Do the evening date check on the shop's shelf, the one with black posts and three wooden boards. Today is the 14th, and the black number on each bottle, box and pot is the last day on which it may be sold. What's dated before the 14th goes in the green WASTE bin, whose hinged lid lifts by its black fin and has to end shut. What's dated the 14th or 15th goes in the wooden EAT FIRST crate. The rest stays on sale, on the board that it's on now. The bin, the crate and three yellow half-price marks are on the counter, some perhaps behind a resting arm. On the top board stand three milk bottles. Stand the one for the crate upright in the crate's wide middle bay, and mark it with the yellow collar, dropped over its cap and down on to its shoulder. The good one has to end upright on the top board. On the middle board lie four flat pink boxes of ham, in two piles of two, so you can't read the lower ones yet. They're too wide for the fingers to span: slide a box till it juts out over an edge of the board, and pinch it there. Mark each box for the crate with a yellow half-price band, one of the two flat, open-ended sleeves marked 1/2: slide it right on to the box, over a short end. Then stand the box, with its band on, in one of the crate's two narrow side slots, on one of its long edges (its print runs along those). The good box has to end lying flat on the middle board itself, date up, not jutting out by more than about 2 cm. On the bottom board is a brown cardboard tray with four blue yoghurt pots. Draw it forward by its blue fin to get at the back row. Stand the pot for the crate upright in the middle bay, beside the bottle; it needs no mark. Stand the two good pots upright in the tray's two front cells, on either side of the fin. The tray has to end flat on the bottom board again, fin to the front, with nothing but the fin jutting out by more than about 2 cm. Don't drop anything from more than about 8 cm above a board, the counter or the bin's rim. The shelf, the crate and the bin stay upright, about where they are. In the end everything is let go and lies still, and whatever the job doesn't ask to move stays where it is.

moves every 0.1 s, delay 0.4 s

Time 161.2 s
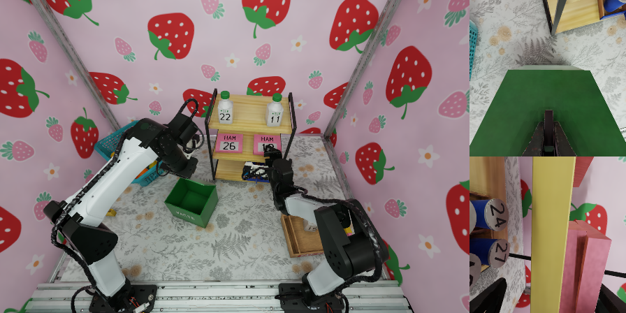C550 R533656382487520597496402520083 L461641345508597522593500464009

R502495500
R501497500
hold
hold
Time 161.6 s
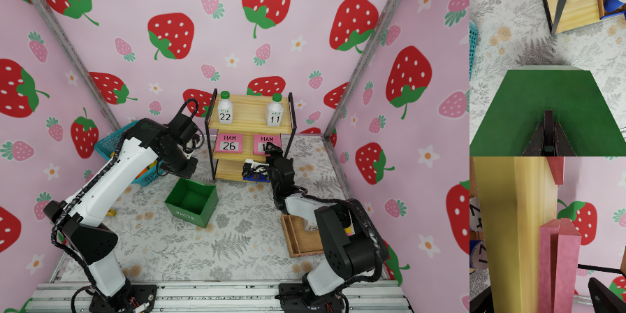C550 R534652383488514598498401514083 L461641345508597522593500464009

hold
L500500501501500500504
hold
hold
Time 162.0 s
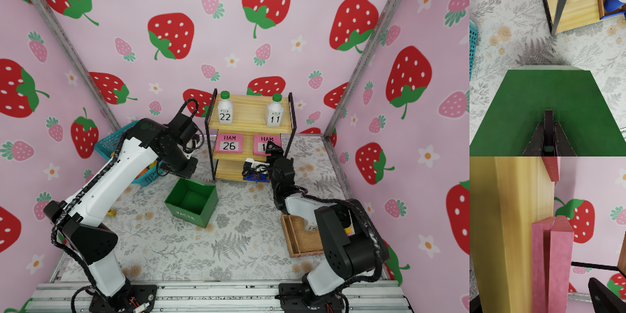C550 R534651383489513599498401513083 L461641345508597522593500464009

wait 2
L499501498500500500500
L498502495
L497503494499500501500
L496502491
L493501487497500501500
L493501486497500502500
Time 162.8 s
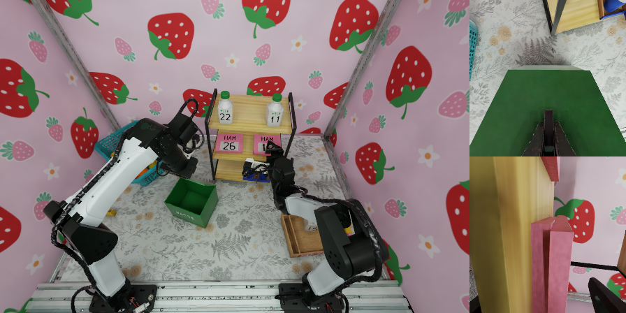C550 R534651383489513599498401513083 L461641345508597522593500464008

L492501483496500502500
L492501482495500502500
L491501481495500502500
L491501480494500502500
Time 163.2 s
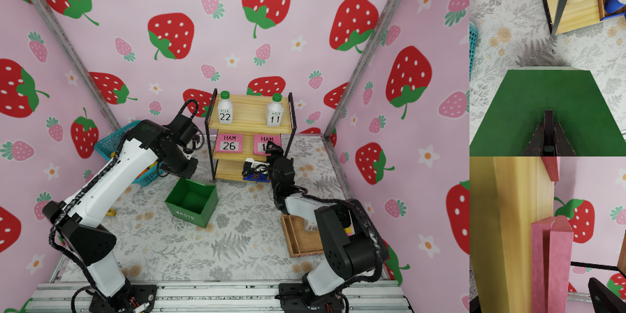C550 R534651383489513599498401513083 L461642345509597523593500464008

L491501478494500503500
L492502479494500503500
L491502477493500503500
L491503476493500503500
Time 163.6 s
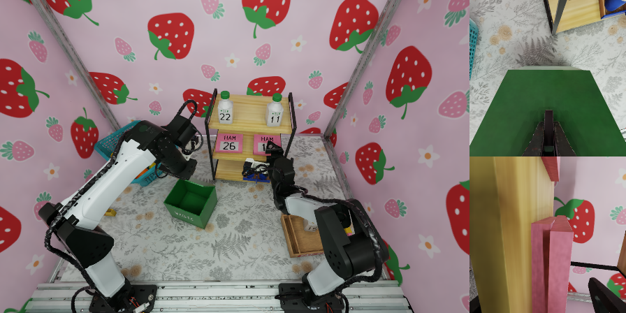C550 R534651383489513599498401513083 L460641343509597523593500464008

L491503477493500503500
L491503476493500503500
L491503476493501503500
L492503477493501503500
